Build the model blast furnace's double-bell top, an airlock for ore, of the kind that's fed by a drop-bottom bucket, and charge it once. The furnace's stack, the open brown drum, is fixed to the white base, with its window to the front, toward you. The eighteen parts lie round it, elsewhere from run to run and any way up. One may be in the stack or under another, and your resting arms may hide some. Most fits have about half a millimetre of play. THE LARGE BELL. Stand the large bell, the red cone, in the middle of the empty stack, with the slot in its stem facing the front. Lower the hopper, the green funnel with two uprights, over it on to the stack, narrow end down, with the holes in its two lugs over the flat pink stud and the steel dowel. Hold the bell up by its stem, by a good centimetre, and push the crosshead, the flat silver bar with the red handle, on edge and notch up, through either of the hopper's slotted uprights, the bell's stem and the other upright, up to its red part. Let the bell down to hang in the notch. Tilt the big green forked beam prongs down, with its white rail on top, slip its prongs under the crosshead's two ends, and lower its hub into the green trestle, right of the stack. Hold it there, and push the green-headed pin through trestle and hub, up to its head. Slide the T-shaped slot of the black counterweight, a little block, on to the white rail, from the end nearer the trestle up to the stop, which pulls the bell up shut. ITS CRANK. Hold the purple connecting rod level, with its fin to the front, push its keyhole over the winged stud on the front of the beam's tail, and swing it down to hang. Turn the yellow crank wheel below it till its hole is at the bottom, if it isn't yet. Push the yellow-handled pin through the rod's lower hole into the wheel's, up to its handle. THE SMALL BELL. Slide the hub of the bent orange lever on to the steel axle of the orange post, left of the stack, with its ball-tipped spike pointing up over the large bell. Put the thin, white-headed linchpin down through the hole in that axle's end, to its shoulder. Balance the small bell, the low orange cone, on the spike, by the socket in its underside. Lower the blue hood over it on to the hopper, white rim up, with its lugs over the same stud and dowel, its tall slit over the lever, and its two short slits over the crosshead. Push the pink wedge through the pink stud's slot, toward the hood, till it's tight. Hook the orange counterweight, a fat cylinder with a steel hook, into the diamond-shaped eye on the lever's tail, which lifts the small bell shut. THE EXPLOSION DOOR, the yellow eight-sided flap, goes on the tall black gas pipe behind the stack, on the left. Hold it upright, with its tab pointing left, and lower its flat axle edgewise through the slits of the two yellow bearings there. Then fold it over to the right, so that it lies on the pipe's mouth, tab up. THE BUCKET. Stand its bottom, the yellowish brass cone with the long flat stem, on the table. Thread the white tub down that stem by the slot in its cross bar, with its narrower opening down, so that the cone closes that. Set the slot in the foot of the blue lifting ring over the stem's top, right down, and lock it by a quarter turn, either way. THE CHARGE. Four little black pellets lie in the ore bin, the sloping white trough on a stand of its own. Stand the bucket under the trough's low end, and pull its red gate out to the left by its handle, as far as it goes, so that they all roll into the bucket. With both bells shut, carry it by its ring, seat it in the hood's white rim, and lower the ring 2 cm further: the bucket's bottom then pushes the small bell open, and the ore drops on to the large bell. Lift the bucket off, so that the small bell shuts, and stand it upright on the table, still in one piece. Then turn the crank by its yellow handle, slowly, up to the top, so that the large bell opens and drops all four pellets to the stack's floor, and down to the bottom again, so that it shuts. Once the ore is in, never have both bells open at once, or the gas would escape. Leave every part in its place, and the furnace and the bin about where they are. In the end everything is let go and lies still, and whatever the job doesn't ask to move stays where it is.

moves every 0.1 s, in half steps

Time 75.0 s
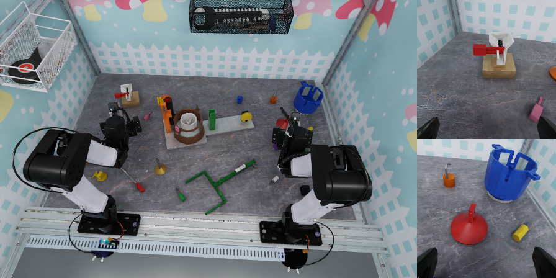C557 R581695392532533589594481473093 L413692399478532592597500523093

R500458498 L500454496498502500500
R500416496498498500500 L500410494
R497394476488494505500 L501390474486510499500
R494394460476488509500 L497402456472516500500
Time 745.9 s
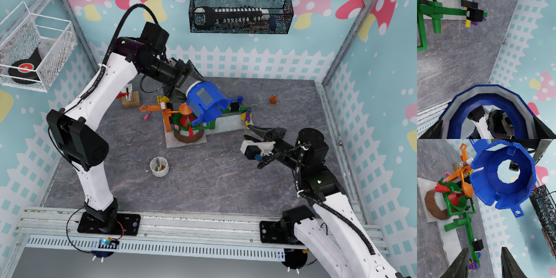C557 R529651351430516570527416546032 L493640383578562506559424527078

R563528508455544515500 L472506532537482548490
R564526506455546517500 L472506534537482548490
R562526504455544517500 L470504538539482548490
R562528502455544517500 L472506540539480550490
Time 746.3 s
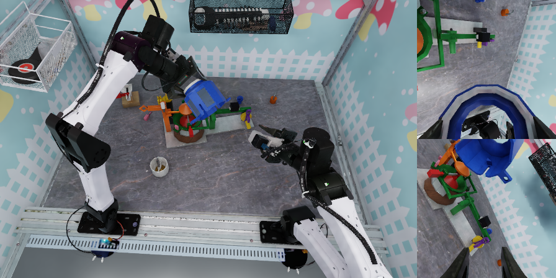C557 R537652352444525579544428554032 L491637385564573523571432518078

R562528502457544516500 L470510544537480550490
R562530500457544516500 L471508546537478550490
R560532501455542517500 L467506548539478550490
R560532501455542515500 L465502548541478550490
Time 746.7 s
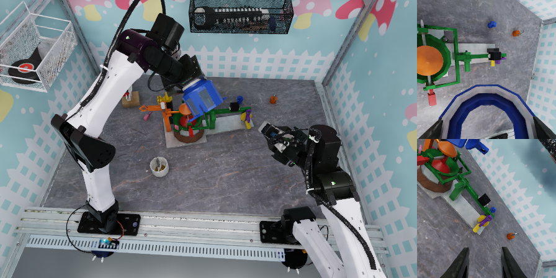C557 R545652353458536584560442555032 L489637387548579538582444512078

R560532499455542515500 L465496548543478550490
R558532497455542517500 L465492550543478550490
R558532495455542517500 L465488552545476550490
R558532495455542517500 L465486552545476552490
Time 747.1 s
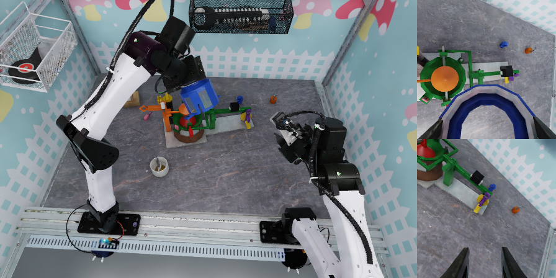C557 R553653354472549583575458551032 L487636390530579553591459509078

R556532493457540516500 L463484550547476551490
R556532491457540516500 L463480550547476551490
R555530489457540516500 L461476552549474549490
R553528487459540516500 L461478554549474551490
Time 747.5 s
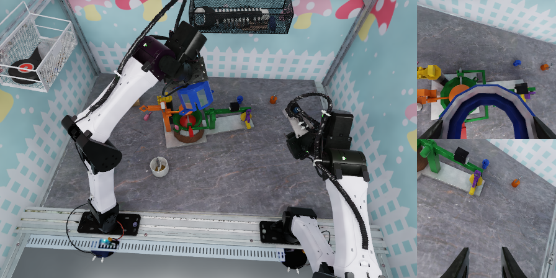C557 R561655355483562577588473540032 L485633393513573567597476508078

R551526487459538516500 L463484554549474551490
R549526485461538516500 L465486550549474551490
R545524485463534514500 L468496544545476544490
R541526484465532514500 L468494536542478534490
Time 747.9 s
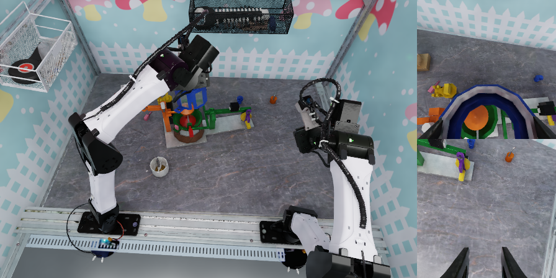C557 R568656356491573568595486527032 L483638397495564576599496510078

R527522482473522510500 L468478528535482522490
R523520483476520507500 L469464520533484512490
R519516483478516507500 L471454516530486506490
R521512487480516505500 L471464512526486505490
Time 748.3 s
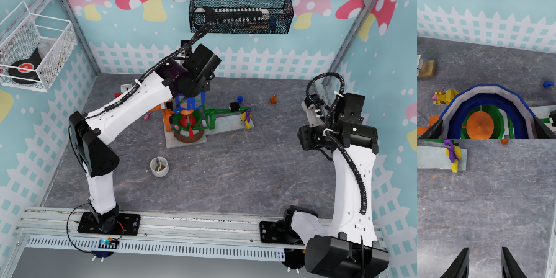C557 R572657356494579561598493519032 L483641399491559580599499511078

R521514489480516505500 L473470510522486507490
R519516487480516507500 L474476509520486507490
R515514487484514505500 L474474509518488507490
R515512487484512505500 L474470507518488507490
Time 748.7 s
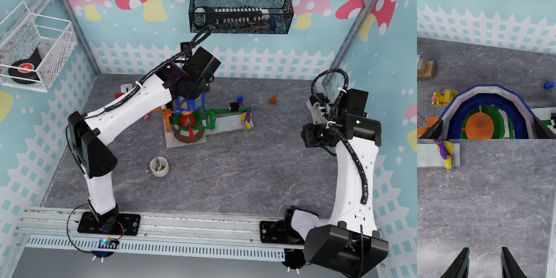C557 R574658356495582556599497513032 L483642399491559580599499512078

R513512487484510505500 L474464507518488507490
R513512489486510503500 L472462508518488507490
R509512489488508503500 L472462506518488507490
R505512488490506503500 L472462506518488507490
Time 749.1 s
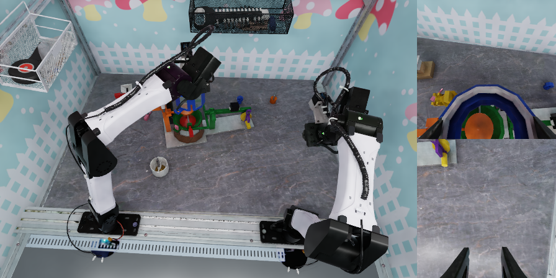C557 R575658356496584554600499510032 L483642400491558581599499512078

R505510488492504500500 L472464506518486507490
R505510490492504500500 L472466506518486507490
R503510490492502500500 L472466506516486507490
R503510490492502500500 L472466506516486507490
R503510490492502500500 L472466506516488507490
R504508492492502500500 L472466506516488507490
R504508492492502500500 L472466506516488507490
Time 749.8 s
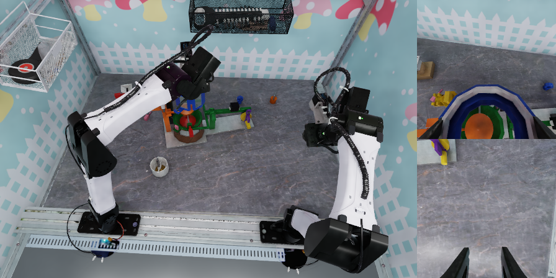C557 R576658355496585553600499509032 L483642400491558581599499512078

R504508492494502500500 L472466506516486507490
R504506492 L472466506516486507490
R504506494 L472466506516486507490
R504506494 L472466506516488507490
R504506494 L472466506516488507490
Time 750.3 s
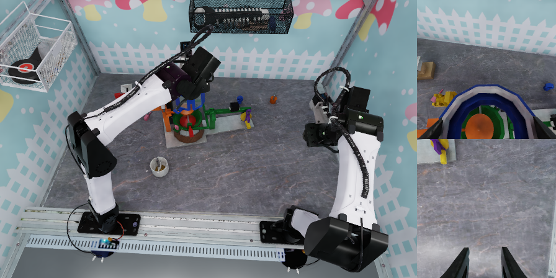C557 R576658355496585552600500509032 L483642400491558581599499512078

R502506494 L474468505516488507490
R502506494 L476470505516488507490
R502506494 L476472505514488507490
R502506494 L478472505514488507490
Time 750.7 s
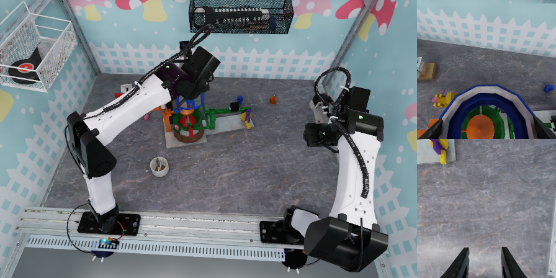C557 R576658355496585552600500509032 L482641400490557582599499513078

R502506494 L478474505514490507490
R502506494 L478472505514490507490
R502506494 L478474505514490507490
R502504496 L478474505514490507490
R502504498 L478474505514490507490
